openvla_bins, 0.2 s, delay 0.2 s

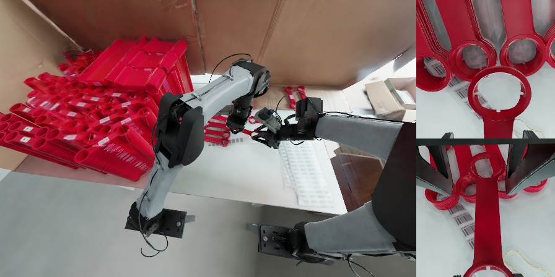R 195 -17 554, -66 3 75, 46 -77 44, 37. L 119 -46 566, 5 51 86, 46 -77 44, 50. Camera 551, -8 -49 -87

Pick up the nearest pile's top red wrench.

155 116 134 129 123 119 0 98 134 129 127 122 117 139
